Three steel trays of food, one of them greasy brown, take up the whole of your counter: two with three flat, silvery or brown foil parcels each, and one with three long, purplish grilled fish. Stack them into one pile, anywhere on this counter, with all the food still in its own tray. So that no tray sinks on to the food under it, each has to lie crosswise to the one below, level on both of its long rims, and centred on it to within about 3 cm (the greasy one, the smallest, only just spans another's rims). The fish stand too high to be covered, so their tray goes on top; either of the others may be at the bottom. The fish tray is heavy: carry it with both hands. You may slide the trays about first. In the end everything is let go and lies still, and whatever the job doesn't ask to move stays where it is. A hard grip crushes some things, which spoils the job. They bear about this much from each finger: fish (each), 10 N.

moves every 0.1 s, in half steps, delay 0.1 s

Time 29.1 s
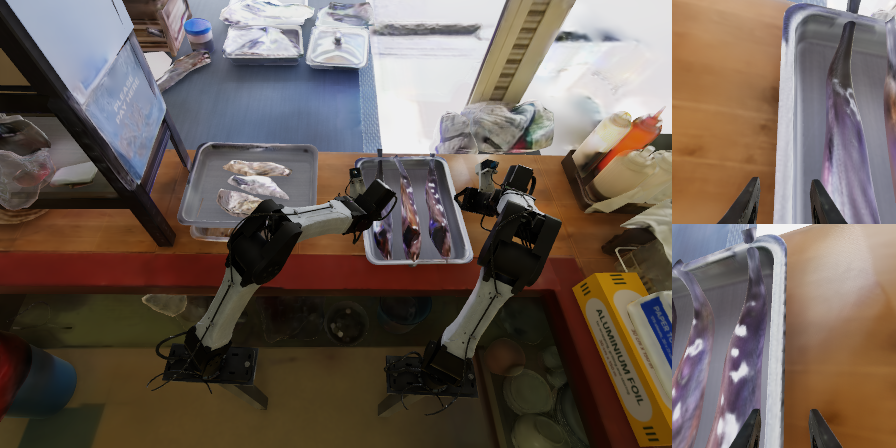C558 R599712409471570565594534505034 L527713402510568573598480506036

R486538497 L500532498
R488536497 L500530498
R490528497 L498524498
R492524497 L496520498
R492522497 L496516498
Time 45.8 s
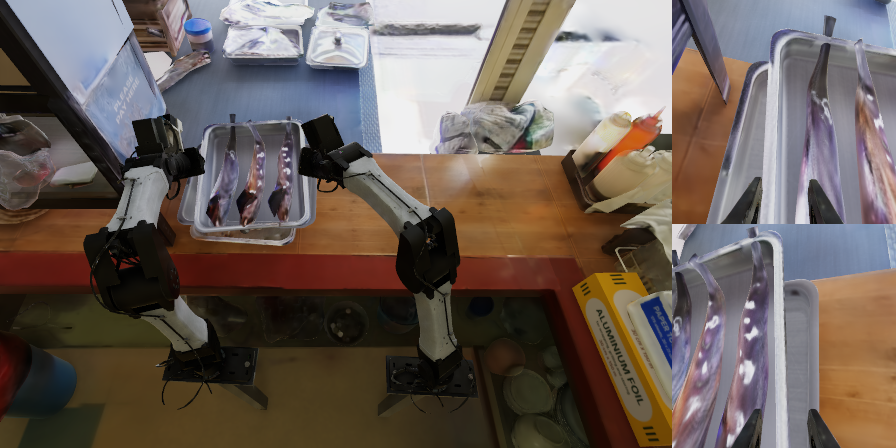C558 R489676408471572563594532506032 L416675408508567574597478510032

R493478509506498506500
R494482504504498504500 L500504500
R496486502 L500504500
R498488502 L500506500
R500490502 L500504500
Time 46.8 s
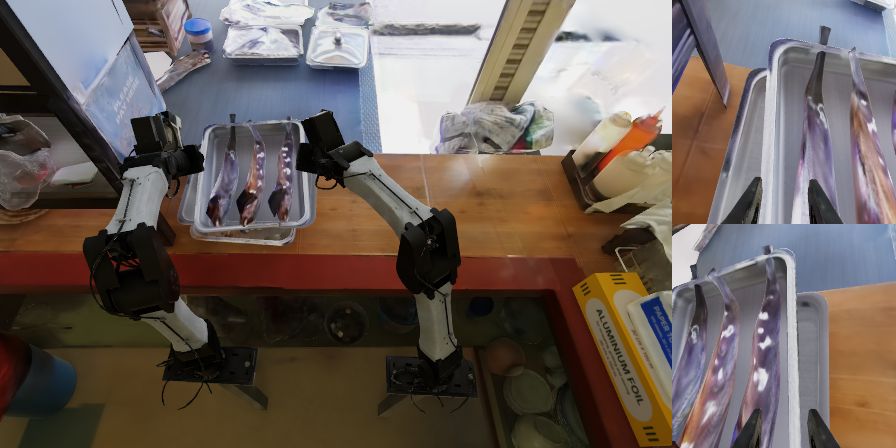C558 R488672409468568566593535509032 L416674408507566575597478510032

R502504500 L500504500
L500504500
L500504500
L500504500
hold
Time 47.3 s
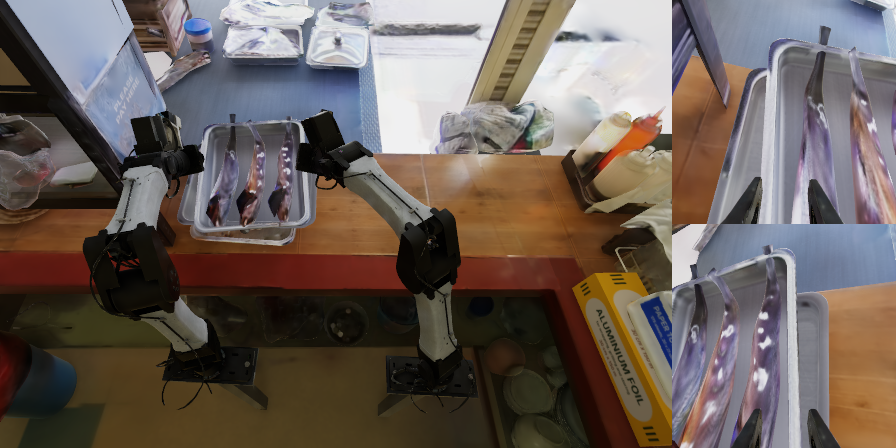C558 R488672409468568566593535509032 L416674408507566575597478510032

L500504500
hold
L500504500
hold
hold
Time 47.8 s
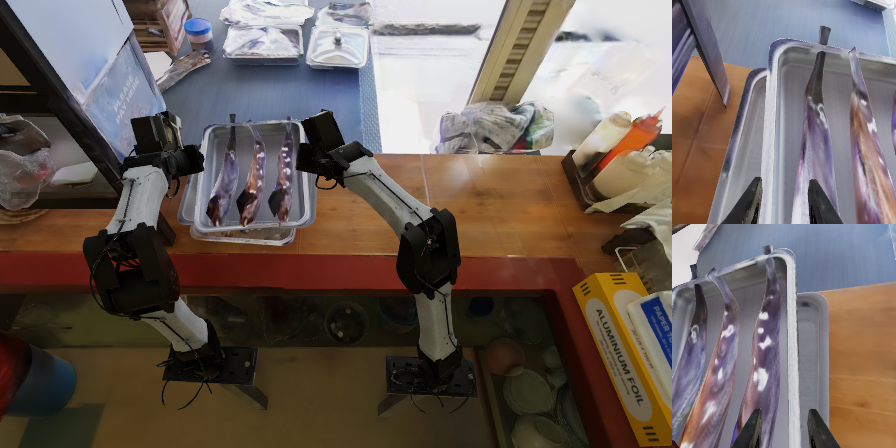C558 R488672409468568566593535509032 L416674408507566575597478510032

done
